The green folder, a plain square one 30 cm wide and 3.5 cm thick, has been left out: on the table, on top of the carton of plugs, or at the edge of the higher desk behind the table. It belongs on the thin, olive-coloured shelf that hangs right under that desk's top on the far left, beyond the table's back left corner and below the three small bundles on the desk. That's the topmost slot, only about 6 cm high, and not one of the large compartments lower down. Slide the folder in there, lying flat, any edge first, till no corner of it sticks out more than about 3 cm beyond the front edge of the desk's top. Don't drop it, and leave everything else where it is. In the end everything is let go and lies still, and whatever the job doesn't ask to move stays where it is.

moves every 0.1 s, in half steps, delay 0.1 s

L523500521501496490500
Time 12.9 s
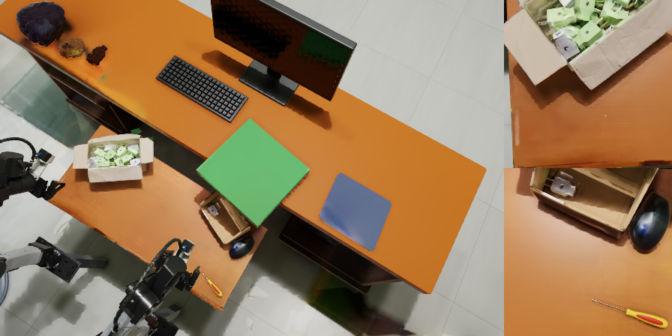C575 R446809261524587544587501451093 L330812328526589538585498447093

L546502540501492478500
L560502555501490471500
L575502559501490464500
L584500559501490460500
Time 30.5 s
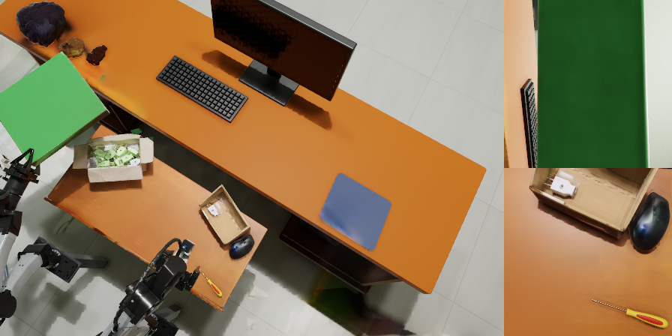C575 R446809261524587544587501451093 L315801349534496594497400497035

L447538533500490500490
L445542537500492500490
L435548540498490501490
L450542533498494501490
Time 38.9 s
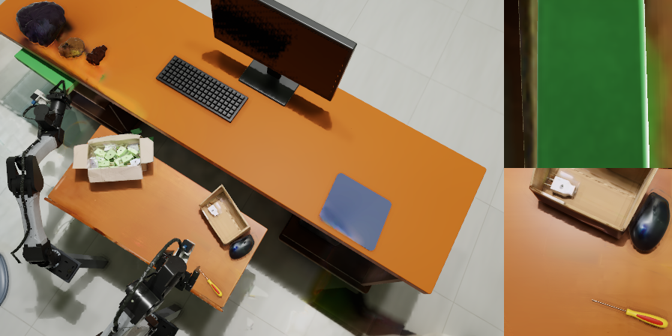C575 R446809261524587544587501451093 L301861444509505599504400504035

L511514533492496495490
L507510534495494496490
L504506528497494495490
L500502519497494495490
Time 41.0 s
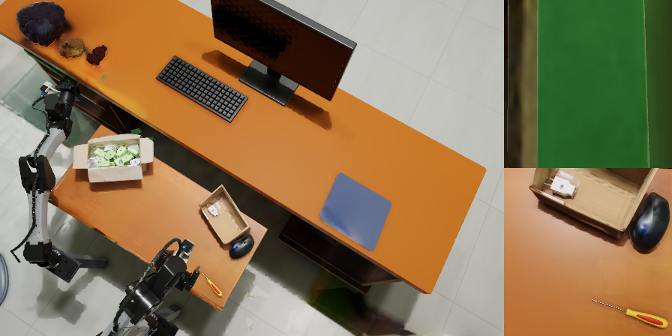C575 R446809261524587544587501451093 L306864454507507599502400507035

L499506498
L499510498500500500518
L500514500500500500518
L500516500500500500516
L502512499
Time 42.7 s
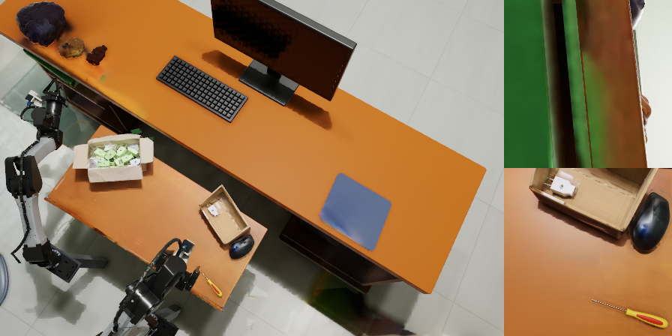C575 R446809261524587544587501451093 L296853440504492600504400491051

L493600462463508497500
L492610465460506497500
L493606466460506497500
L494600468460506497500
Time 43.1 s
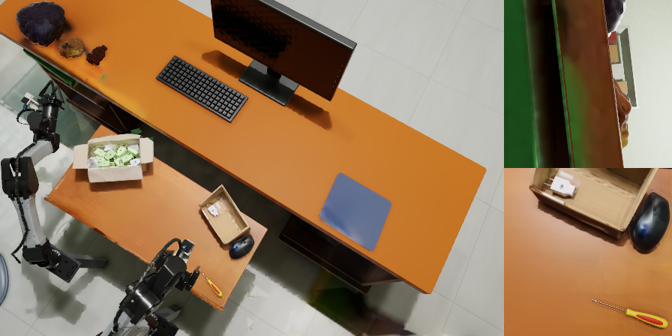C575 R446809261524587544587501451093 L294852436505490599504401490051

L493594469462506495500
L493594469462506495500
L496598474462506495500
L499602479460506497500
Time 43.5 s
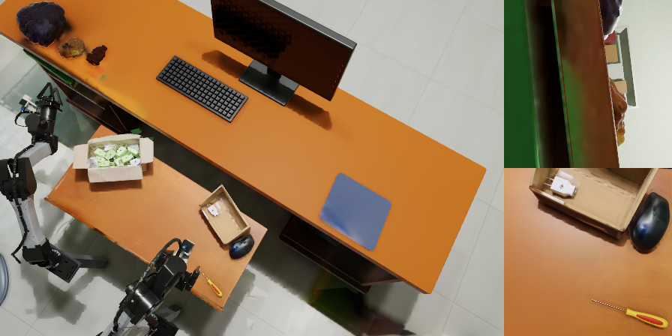C575 R446809261524587544587501451093 L293851434505489599504401489051

L503604482459506495500
L504604483459506495500
L504604483459504495500
L504604483459504495500
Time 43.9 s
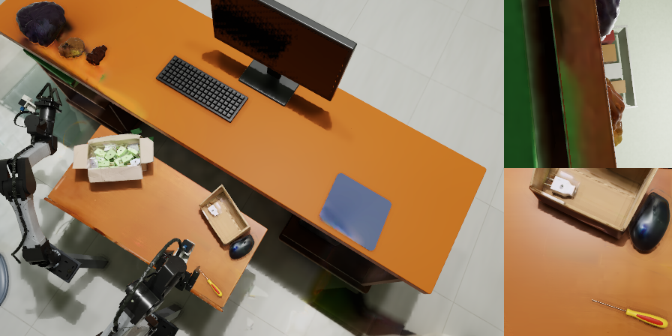C575 R446809261524587544587501451093 L292851433505489599504401489051

L500598486460504497500
L499586491465504496500
L497568495472502496500
L499552498477500498500
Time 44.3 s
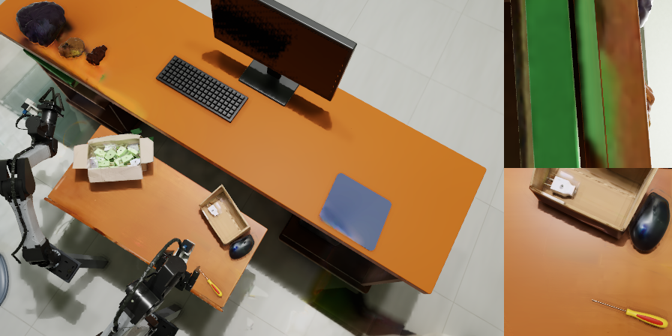C575 R446809261524587544587501451093 L292859431507499600503400498051

L502540499482500497500
L504530500486500497500
L504520500490500499500
L503512501
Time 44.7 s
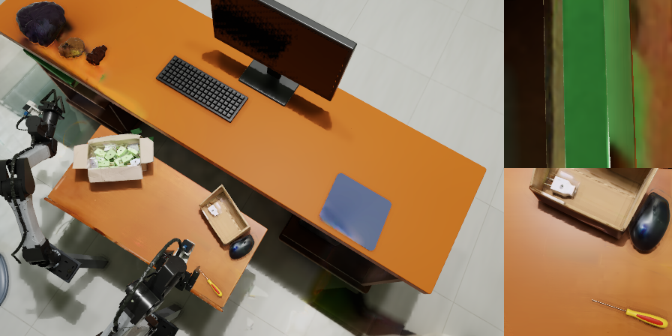C575 R446809261524587544587501451093 L292863431507506600502400505051

L503504501
hold
L503496501
L500494500
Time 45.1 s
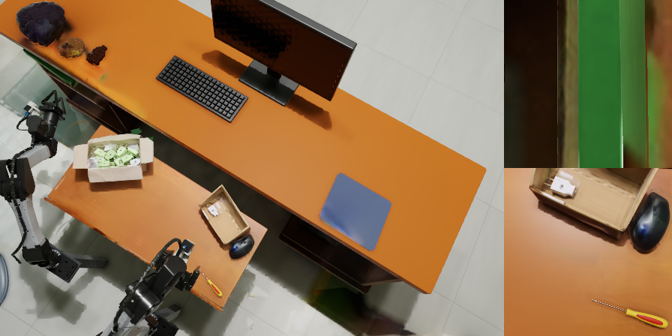C575 R446809261524587544587501451093 L292864431507507599502400507051

L498494501
L497496499
hold
hold
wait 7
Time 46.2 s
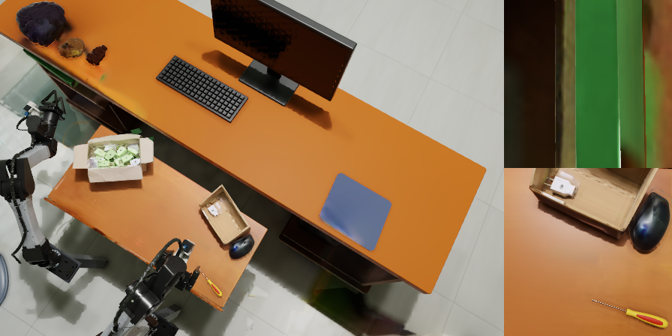C575 R446809261524587544587501451093 L292864431507507600502400507051

hold
hold
hold
hold
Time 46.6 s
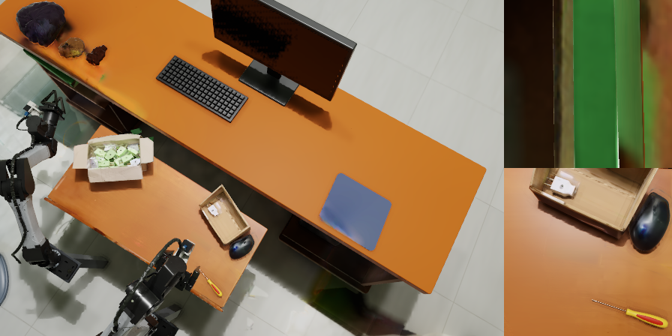C575 R446809261524587544587501451093 L292864431507507600502400506051

done
